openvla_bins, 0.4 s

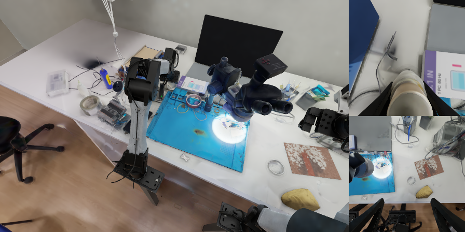R 426 44 474, 17 19 97, 90 37 -23, 95. L -15 -219 961, 13 2 99, 97 21 -13, 56. Camera 719, 1 -58 -81

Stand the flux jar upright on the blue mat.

128 128 128 128 128 128 255 126 117 113 128 128 128 43
